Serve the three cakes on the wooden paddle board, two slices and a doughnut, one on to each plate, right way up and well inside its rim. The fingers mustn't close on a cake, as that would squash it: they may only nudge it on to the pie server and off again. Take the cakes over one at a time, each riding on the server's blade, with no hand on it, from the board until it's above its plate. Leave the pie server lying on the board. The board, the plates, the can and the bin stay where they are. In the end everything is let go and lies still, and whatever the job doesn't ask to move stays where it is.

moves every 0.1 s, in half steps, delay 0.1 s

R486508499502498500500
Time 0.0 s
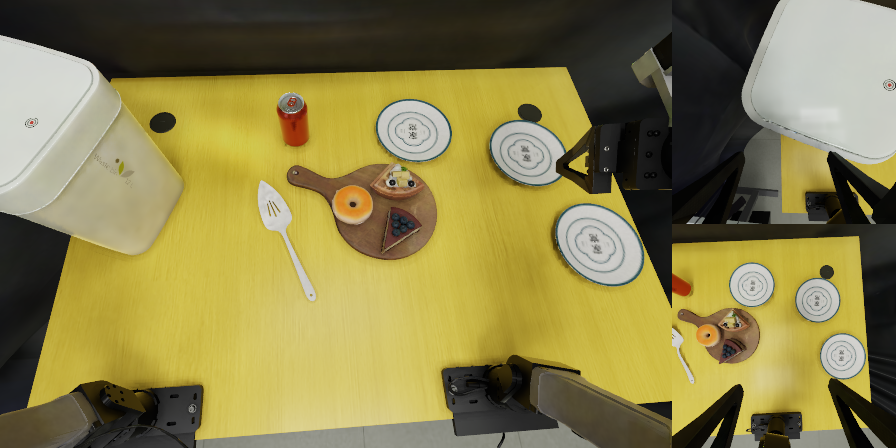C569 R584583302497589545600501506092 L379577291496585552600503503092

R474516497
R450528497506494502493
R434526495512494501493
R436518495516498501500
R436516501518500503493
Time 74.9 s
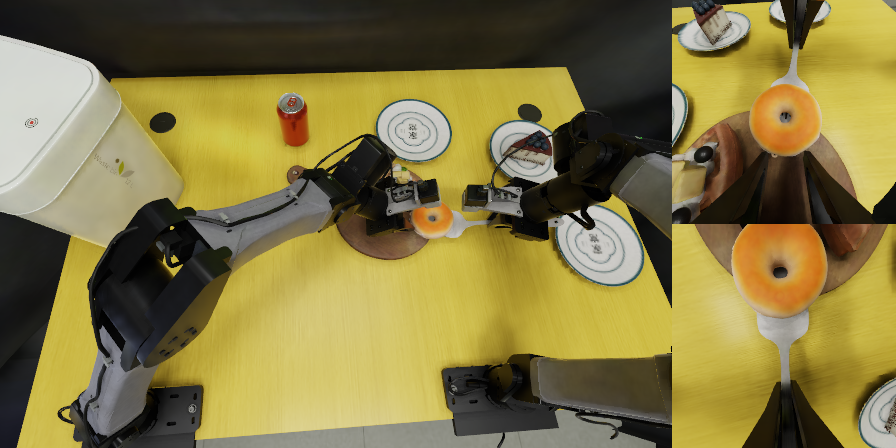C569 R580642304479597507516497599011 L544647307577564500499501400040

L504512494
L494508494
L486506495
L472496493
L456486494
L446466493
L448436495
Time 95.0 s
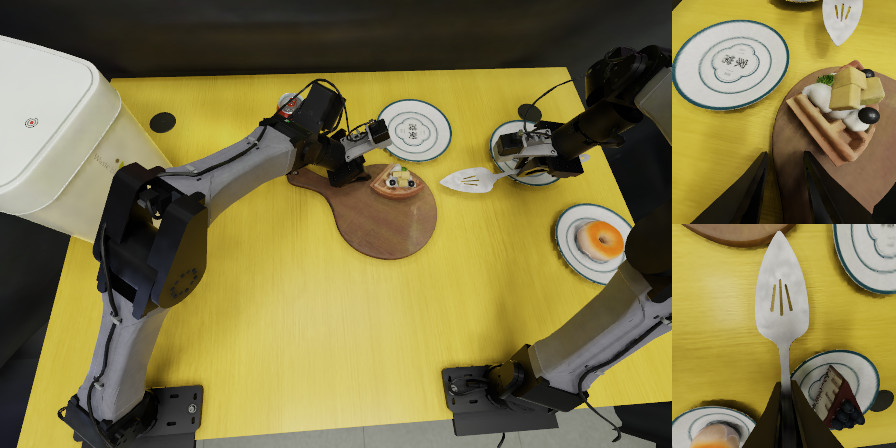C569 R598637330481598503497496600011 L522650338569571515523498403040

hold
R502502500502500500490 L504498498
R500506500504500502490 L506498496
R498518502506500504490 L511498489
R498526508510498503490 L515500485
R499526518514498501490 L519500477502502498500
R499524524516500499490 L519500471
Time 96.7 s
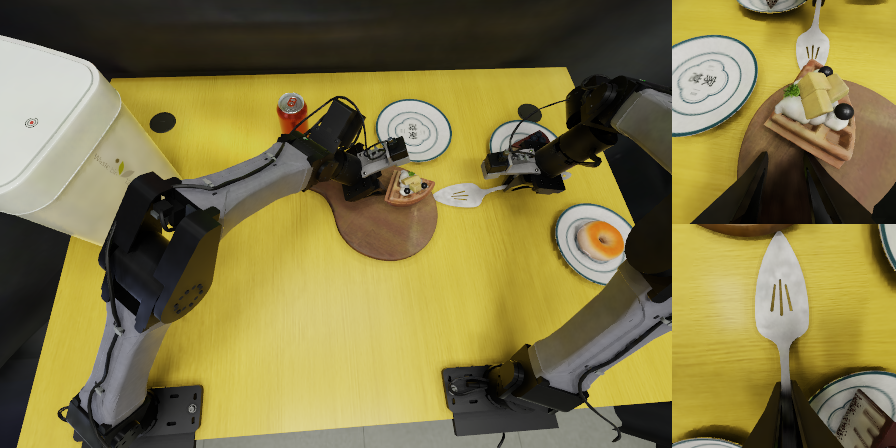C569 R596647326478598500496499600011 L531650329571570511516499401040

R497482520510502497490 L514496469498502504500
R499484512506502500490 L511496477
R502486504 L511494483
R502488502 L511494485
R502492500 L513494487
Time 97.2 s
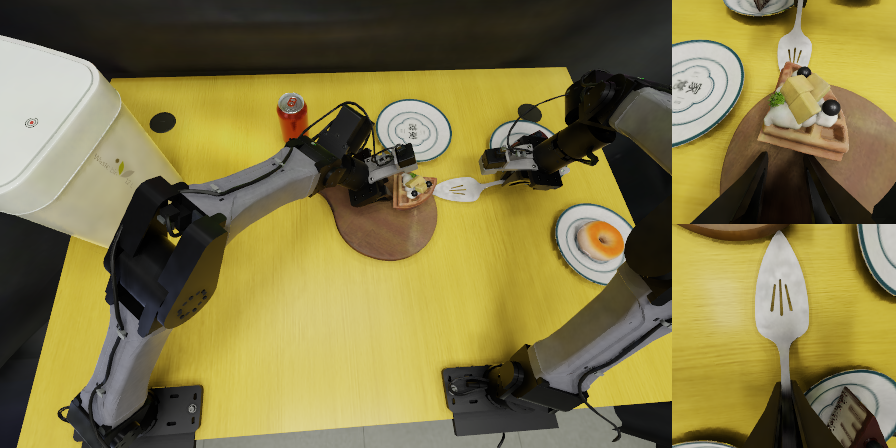C569 R595646329479598504496495600011 L534650326571570509514499401040

R502494500 L514494493
R502496500 L508494500
R502496500 L502496504
R502496500 L500500504
L498502504
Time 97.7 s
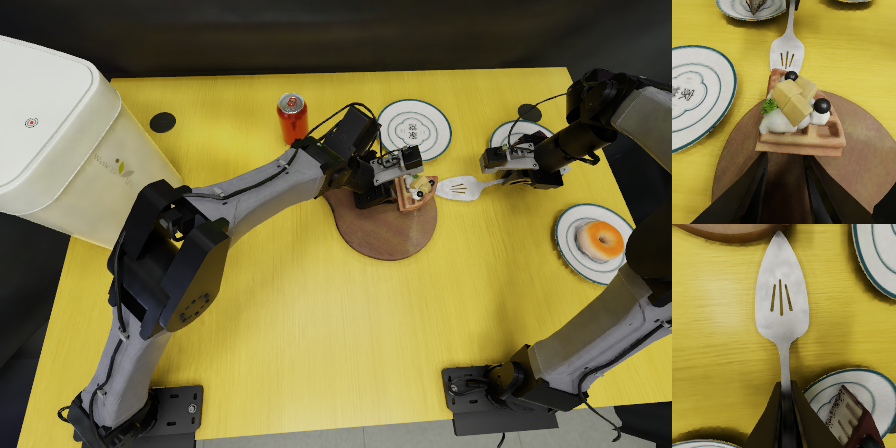C569 R595646330479598505497494600011 L536649324571570508513498401040

R502500496
R502502494
R500502494
R500502494
R500502496
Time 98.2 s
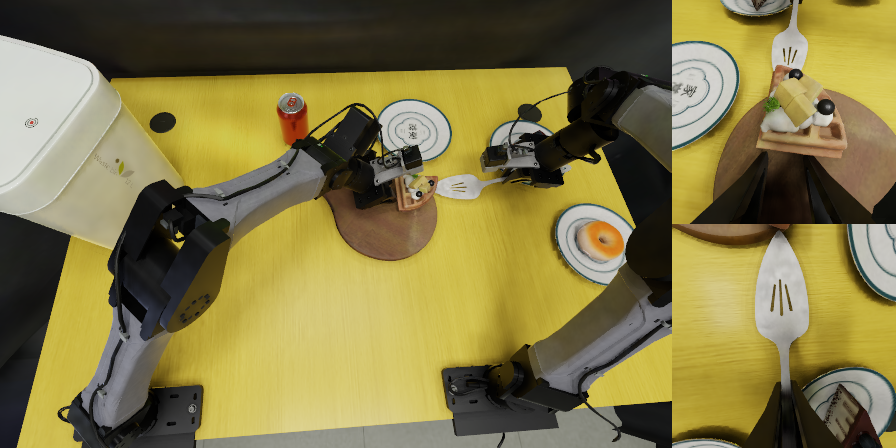C569 R595645330479598505497494600011 L536650324570571510515499401040

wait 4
L504498498
R502502500 L506496496
R502502502500498498490 L514494495
R504502504 L522492497
R504504502 L530490502
R504504502 L536490506500500498500
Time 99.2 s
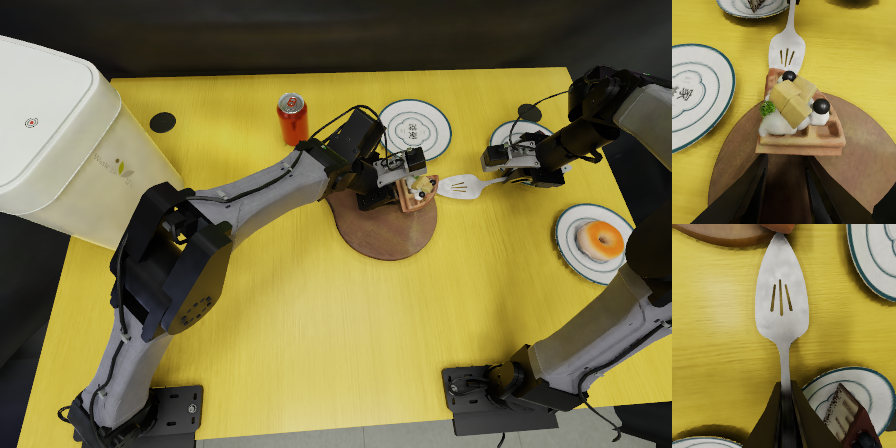C569 R595645330479598505497494600011 L538648323570571510514499401040

R504506502 L534504508
R504506502 L526522505494500504500
R502506502 L512532501492498506500
R502506502 L506532500492498506500
R502506502 L504528500494498506500
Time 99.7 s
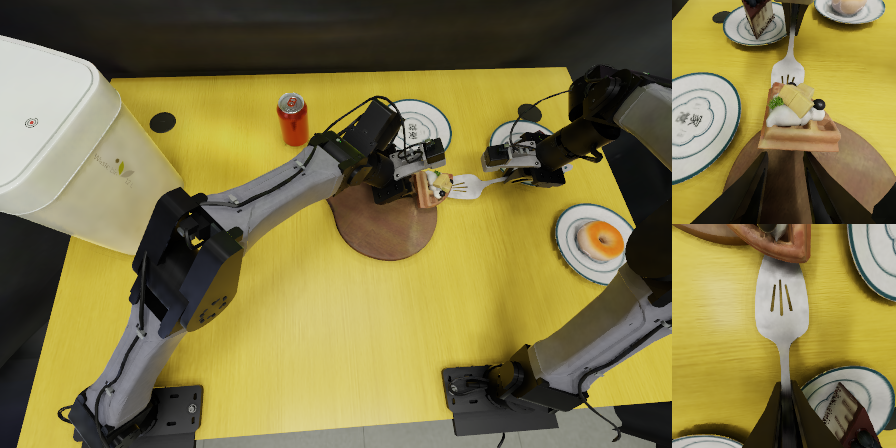C569 R595644330479598505496494600011 L545644325572569510514500401040

R502506502 L504524502494498504500
R500506502 L502524502496498504500
R500506502 L500524500496500504500
R500504502 L500524500
R502498502 L500524500
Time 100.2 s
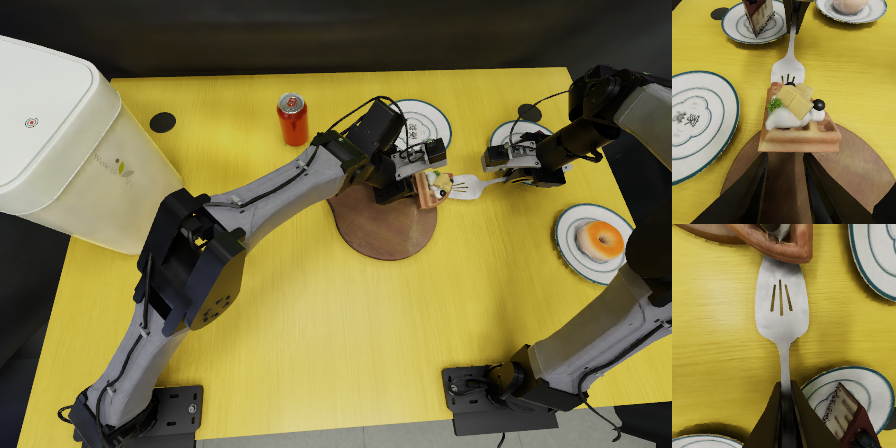C569 R595644330479598505496494600011 L546645325572569510514500401040

R500492502 L500524500
R500490502 L498522500
R500486502 L498514500
R500482498
R498482494 L502496502
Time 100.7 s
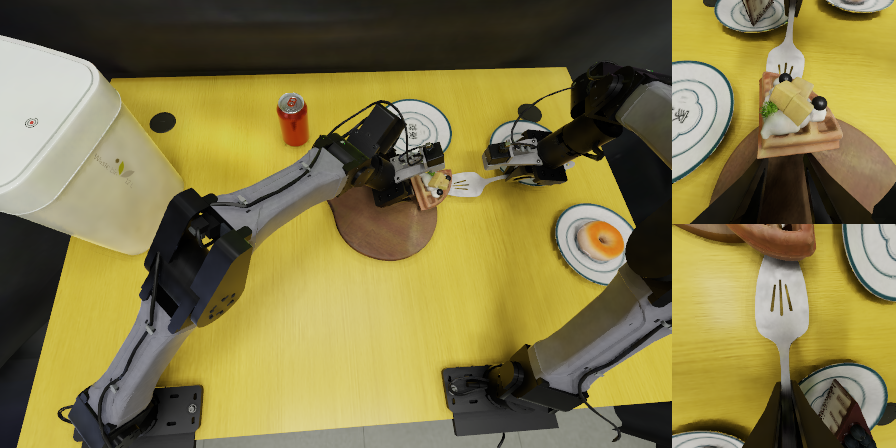C569 R595643331480598507495492600011 L545648325570571509514498401040

R496488492 L502496502
R495494488
R495494488
R495494488
R495496490
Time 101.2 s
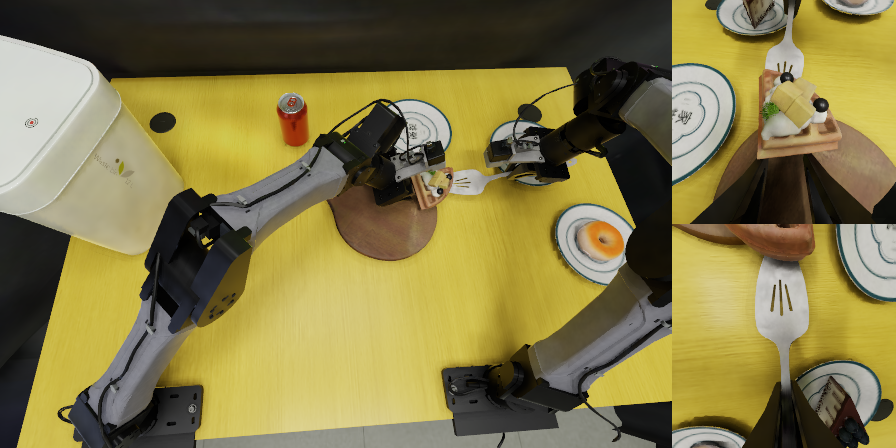C569 R596642331480598507495492600011 L546648325570570509514498401040

R496494492
R498496494
R498496496
hold
hold
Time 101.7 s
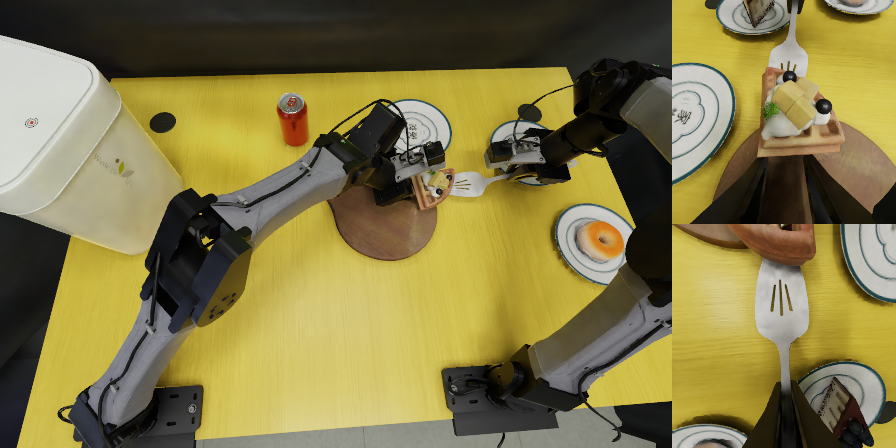C569 R595642330480598505495494600011 L546648325570571509514498401040

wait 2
R494498500 L500500498
R490498499 L500500496500500496500
R478500495
R468500492 L500500496502500492500
R453500490 L502494496502500492500
R446496493504502502490 L504486498502500492500
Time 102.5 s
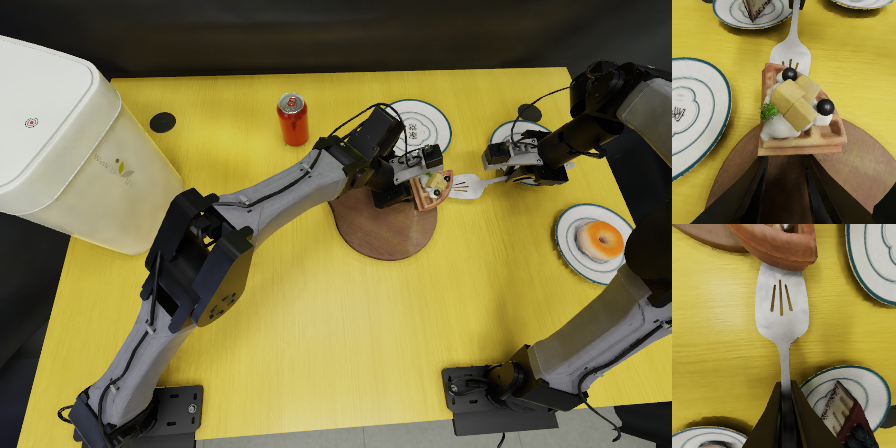C569 R593643329479598503495496600011 L545650325570571509514498401040

R448494497508502502490 L502480498502500494500
R452492500508504502490 L502480498502500494500
R458494506510504501490 L502480496
R464494510510504501490 L500482496
R472496509510504501490 L500482496
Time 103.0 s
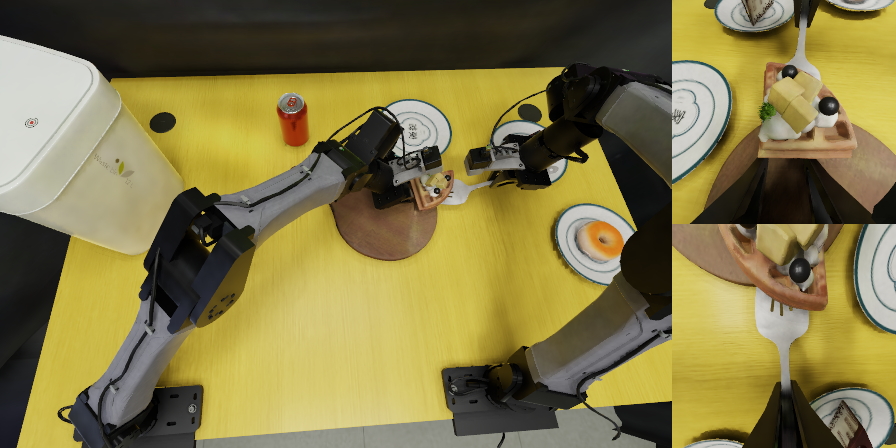C569 R585642326479598501494498600011 L546650325572569510514499401040

R479494511510504501490 L500482496
R485494511510504499490 L492480496
R489494511510504499490 L486478497
R489496511510504501490 L474468495
R489496511510504503490 L462460500
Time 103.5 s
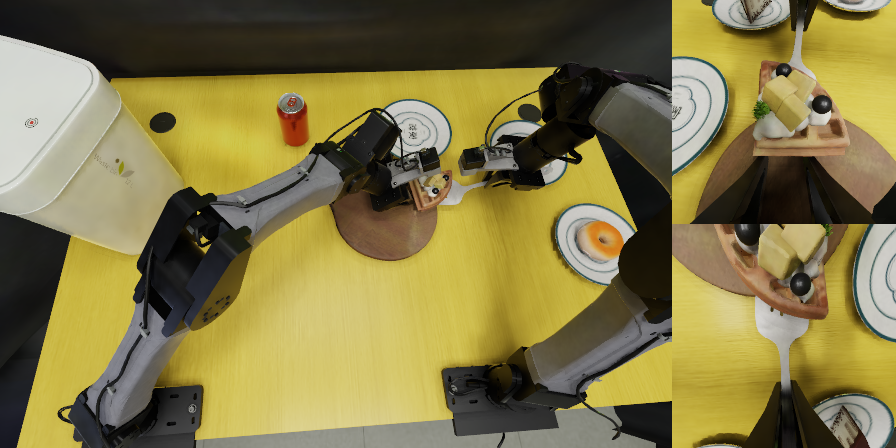C569 R582642325479598500494498600011 L544650323572569508514497401040

R483496513510502505490 L460442502
R479494513510502507490 L464430510506500496500
R481494513510502507490 L471440516506500496500
R483496511510502507490 L475452513
R485496511510502505490 L476468507
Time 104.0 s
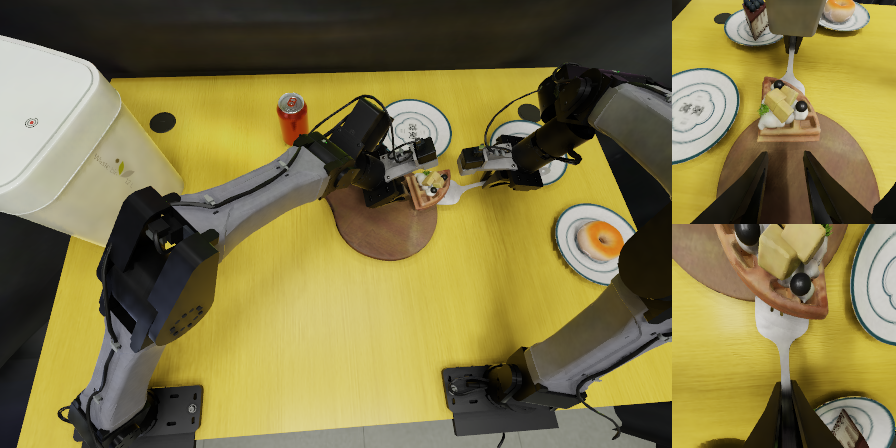C569 R581642325476597501495498600011 L540639321574567509515497401040

R485496511508502506490 L478476505
R487496513510502503490 L480472507
R487496513510502503490 L483464511
R489496513510502503490 L485460515508502500500
R489496513510502503490 L487458517508502500500
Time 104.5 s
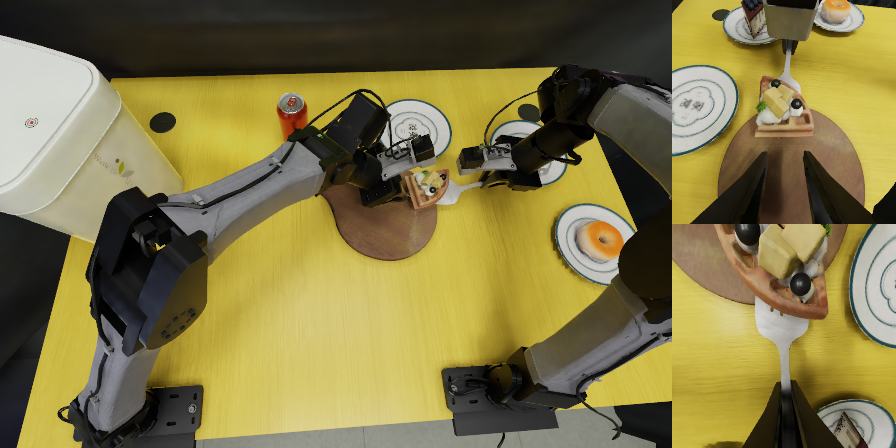C569 R580642325475597501495498600011 L538638320572569507515494401040

R489496513510502503490 L487456517508502500500
R491496510508502502490 L487456519508502500500
R492494508506502502490 L489454519510502497500
R496496506 L491458520510502497500
L493462520510502497500
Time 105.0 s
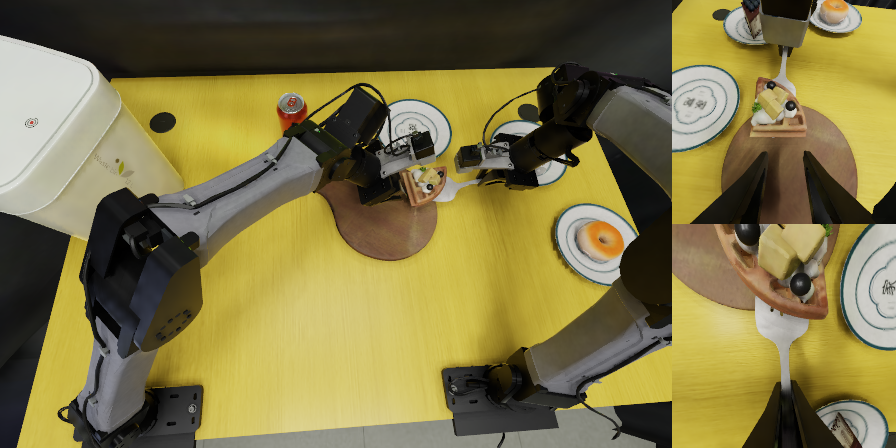C569 R579641327474596505496494600011 L537636319571570506515494401040

L493466520510502497500
L493470520510502497500
L493470520510502497500
L495474518508500498500
L497482510506500498500
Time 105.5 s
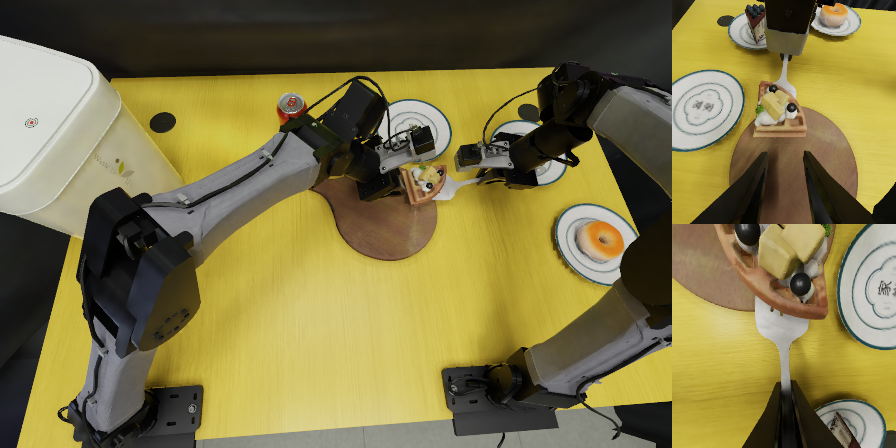C569 R579641327473596505496493600011 L536633321572569508514496401040

L500492502
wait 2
L500504498
L502504498
L500504498
L500504498
L502504498
L500504498
L500504500
L500504500
R500494500 L484502501
R500486500500502498490 L468500502
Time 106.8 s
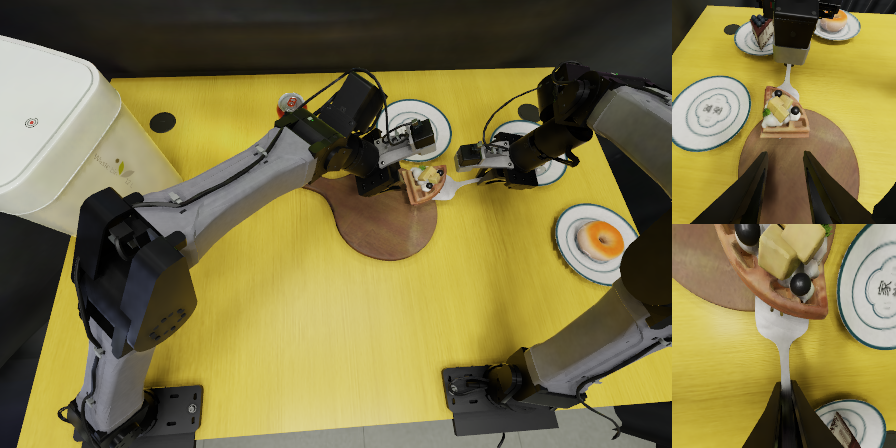C569 R579641327473596505496493600011 L536631322573568509514498401040

R500474504500508498490 L440498503
R499462510502514496490 L418492508502500496500
R499454512502516496490 L417490512504502494500
R497450520504524492490 L419488512506502492500
R499452522501530490490 L426486510506506492500
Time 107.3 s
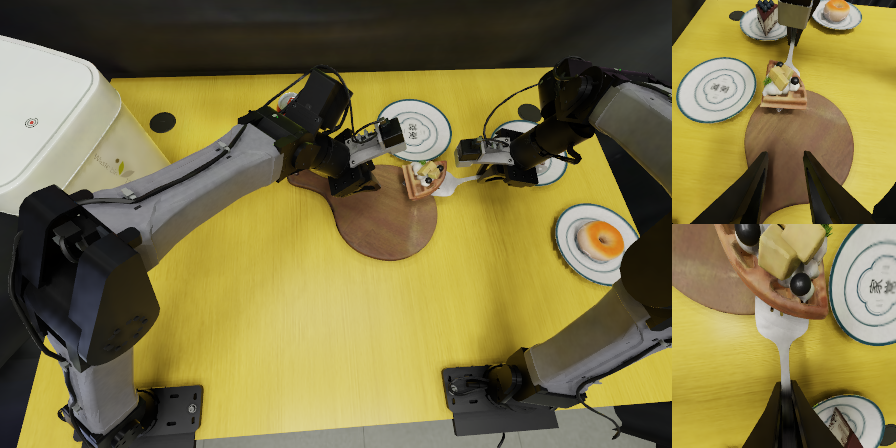C569 R578639328474596507502493600011 L522630322571569510517496401040

R499454522501534488490 L422490504506506494500
R505464516499528490490 L448492503506506494500
R505470518501530488490 L444496499504506494500
R505470522501534488490 L438496499502508494500
R501470528503536486490 L430498498502508496500
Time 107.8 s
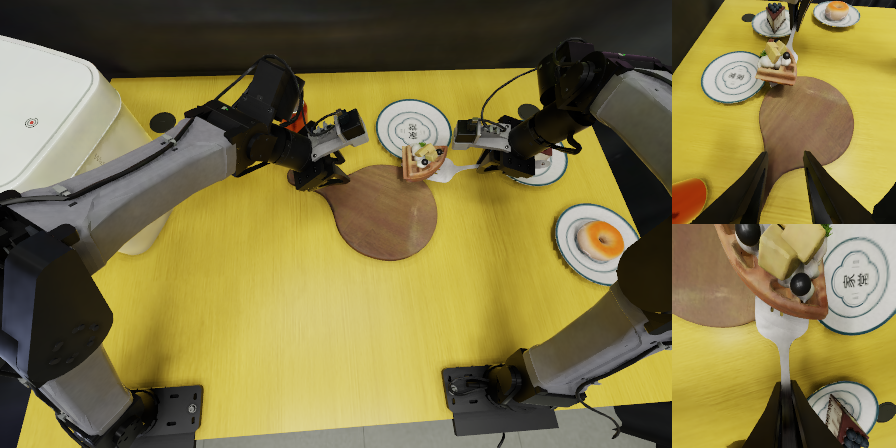C569 R576635331477597510518494598011 L508628324573567511517498401040

R496468538505544486490 L432498501500506496500
R494472542505550484490 L442502493498506498500
R490482549505556482490 L467508484496506498500
R491492553505558482490 L483514479494506498500
R500502544503546484490 L493514480492506500500
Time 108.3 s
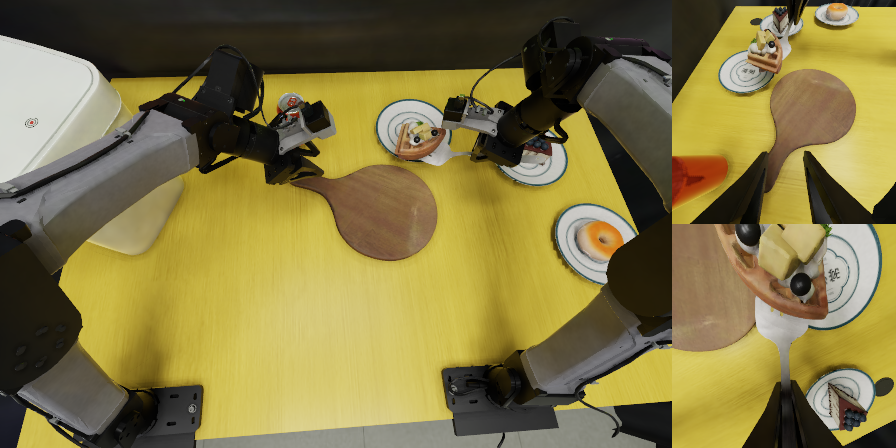C569 R572630335486598516541491591011 L497625326575565513516502401040

R506516544501540486490 L497512486492504500500
R510526542501536486490 L497510488492504500500
R506526542501532486490 L497510490494504500500
R502522542503526486490 L498508492494502500500
R502518544505524488490 L498508496
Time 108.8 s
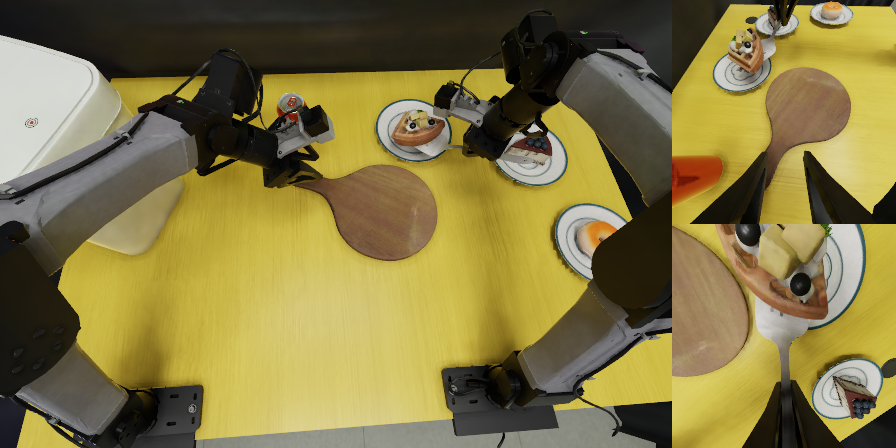C569 R569631338493598516558491581011 L497626324575565511514500401040

R506518544507522488490 L498508498
R506518542505522488490 L498506500
R506518544507518488490 L498506502
R508514542507514488490 L498506502
R510512536507510488490 L500506502
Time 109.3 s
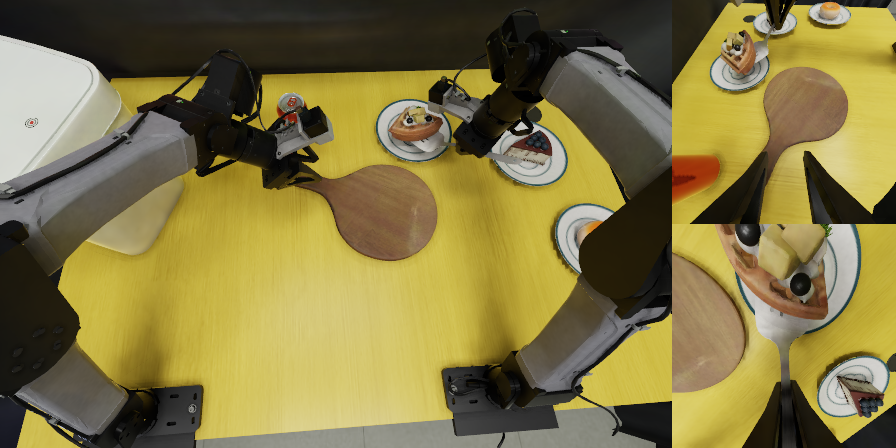C569 R567633340497599516566491574011 L497626324575565510514499401040

R512510535507506490490 L500506502
R512510535507504490490 L500506502
R512510535507504490490 L500506502
R512510533507504490490 L500504502
R509510528506504492490 L500504502
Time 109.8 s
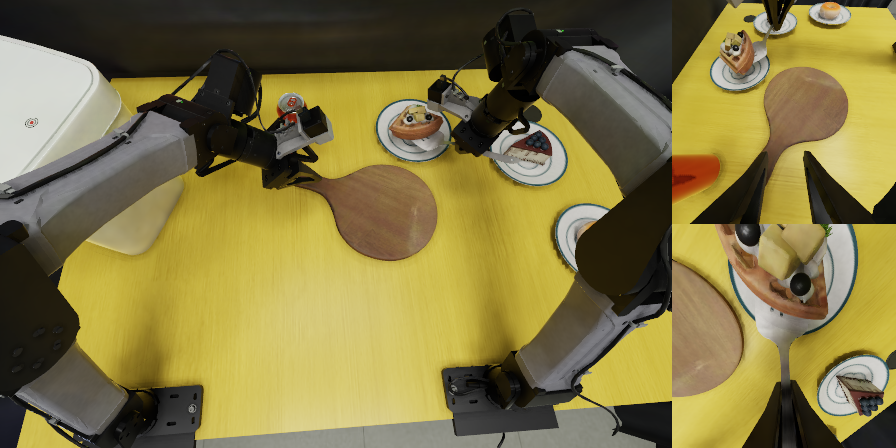C569 R568633342499599516568489573011 L497626324575565510514499401040

R507504522506502494490 L500504502
R503498516506500496490 L500504502
R501496510 L500504502
R500498504 L500504502
L500504500
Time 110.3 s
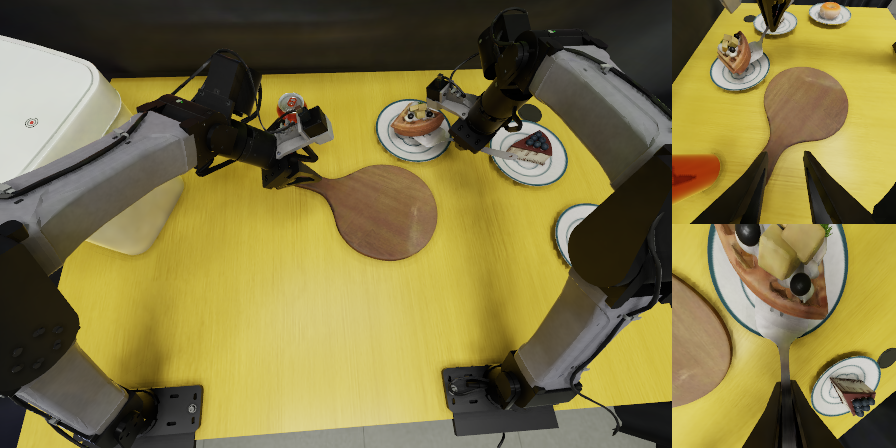C569 R569634345502598518568485572011 L497626324575565510514499401040

L500504500
L500504500
L500504500
R500500500500500498490
R500500500500500496490
R498502502499498488490
R498506502501498482490
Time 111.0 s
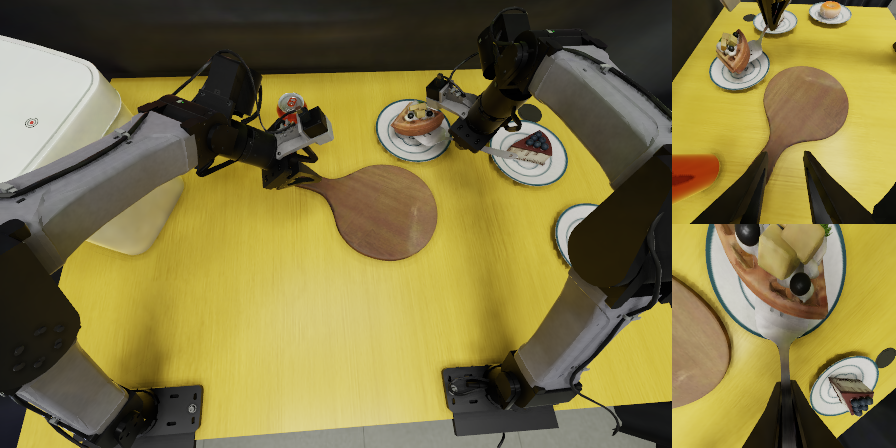C569 R569634345504598519568484572011 L497626324575566510514498401040

R496508504501496476490
R500514502499498472490
R504514504501498472490
R506512504503500472490
R508506504507498472490
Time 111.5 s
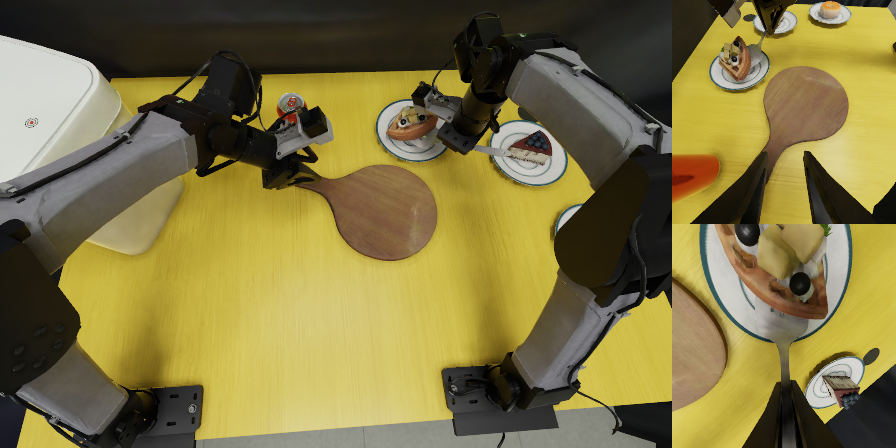C569 R566635345516597520562475575011 L497626324575566510514498401040

R508506502511498471490
R510508497511498471490
R514506491511496471490
R520496493511496475490
R525494489507496478490
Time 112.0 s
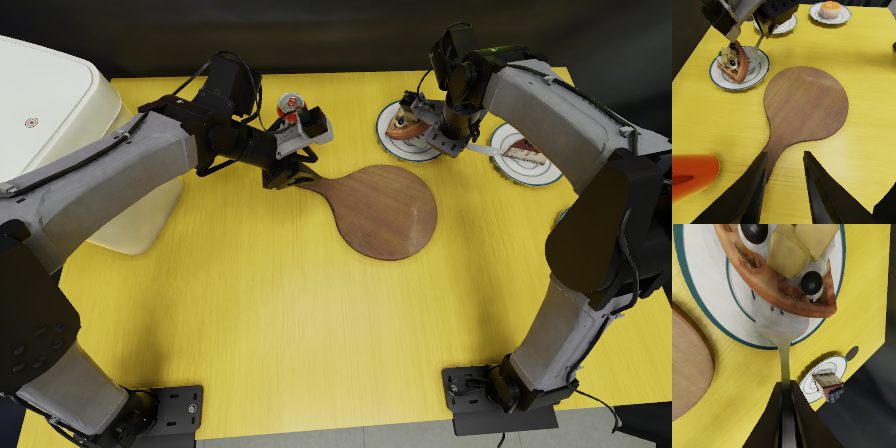C569 R565637347528592528555461574011 L497626324575566510514498401040

R533492488503498482490
R541492488501498484490
R547490488501498486490
R551488485499498488490
R561484487499498486490
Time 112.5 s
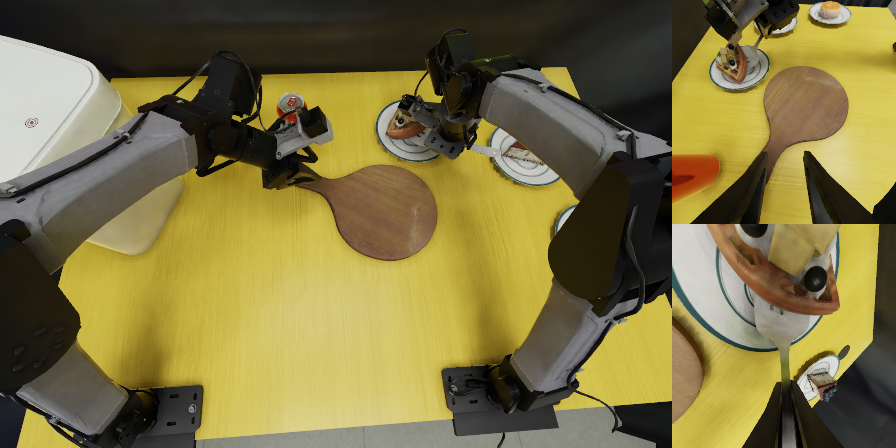C569 R566637348532589532551456574011 L497626324575566510514498401040

R570482488499500486490
R573478488499500486490
R572474488499498486490
R572464490497500490490
R572456492496500496490
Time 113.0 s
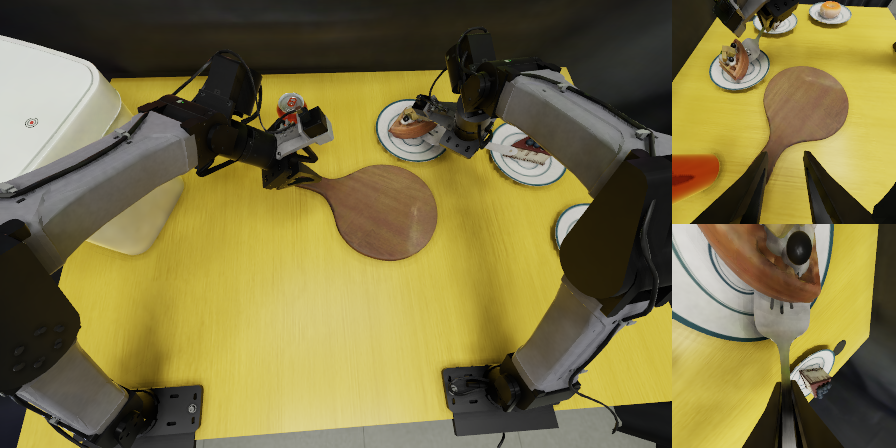C569 R575637349534588532550454574011 L497626324575566510514498401040

R572444494492504504490
R568434497491504510490
R552444491489502513490
R535474478483500513490
R514506467476496509490
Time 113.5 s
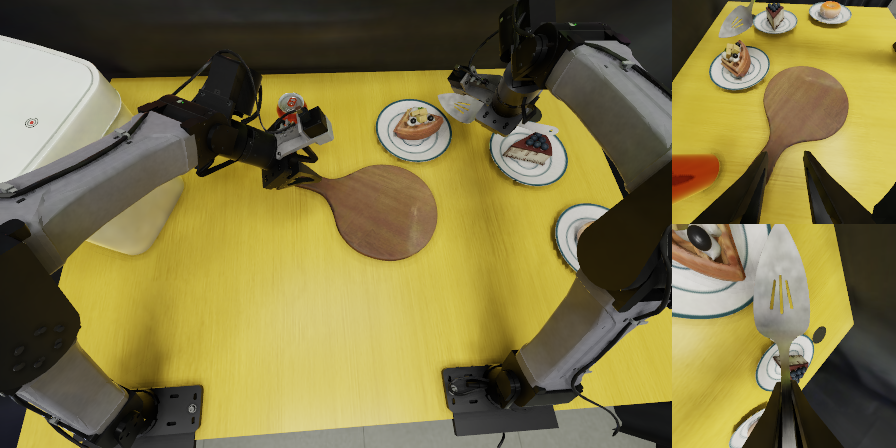C569 R587625354534588534555452569011 L497626324575566510514498401040

R504522466476496507490
R503528472480496505490
R505522476482496503490
R505518480486496503490
R507516480486498503490
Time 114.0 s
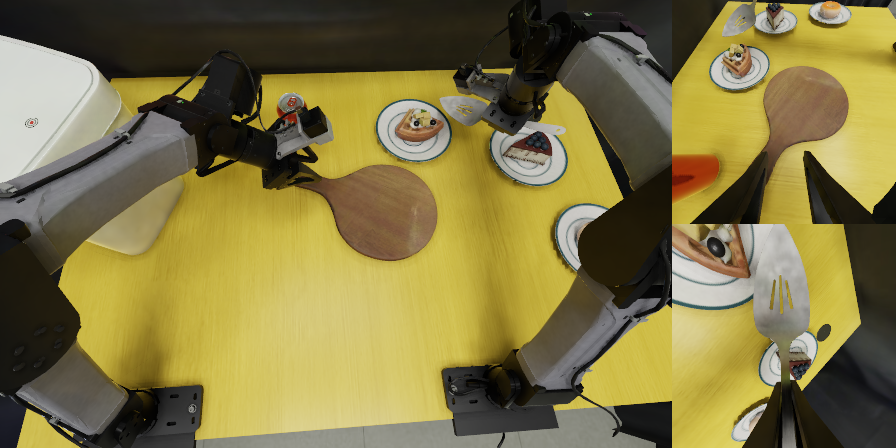C569 R588625352531590530555458572011 L497626324575566510514498401040

R507514484490498503490
R505510488492500500490
R502506494
R500504496
hold
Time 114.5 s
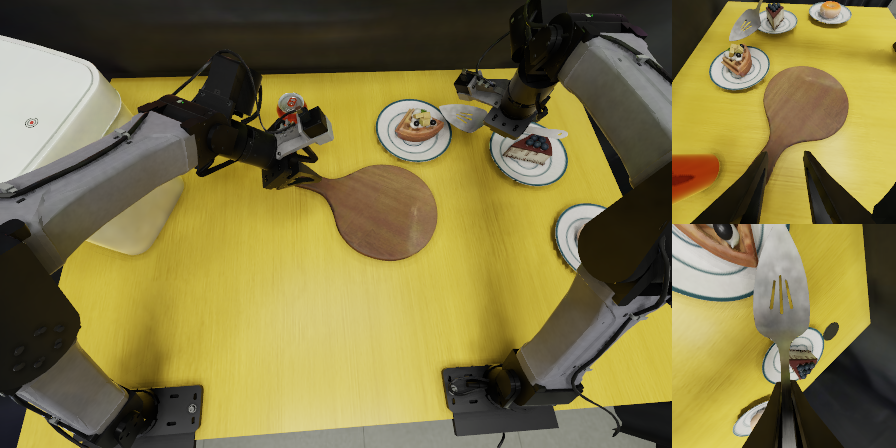C569 R589627350530592525555462574011 L497626324575566510514498401040

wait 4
R496494500504502504490
R492488498506506508490
R484480491511512519490
R475470485518520529490
R454470468522528537490
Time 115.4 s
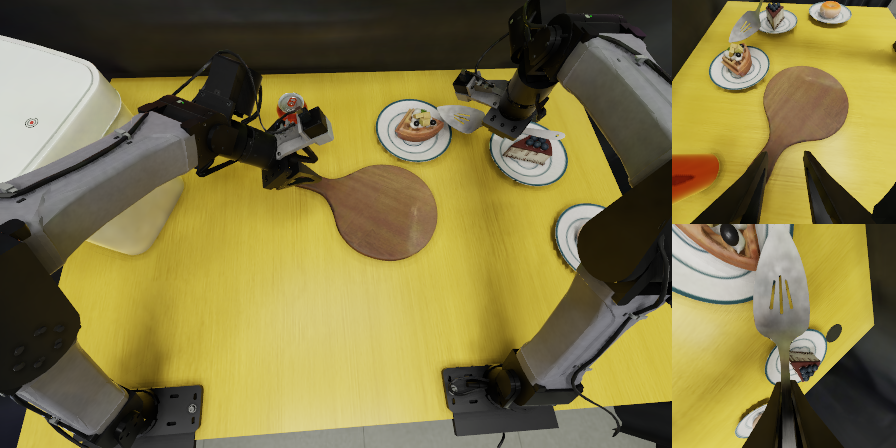C569 R587627349527593525558464574011 L497627324575566510514498401040

R440468455528532541490
R424472456532532540490
R416478466534532538490
R407488477534528536490
R405494479534526534490
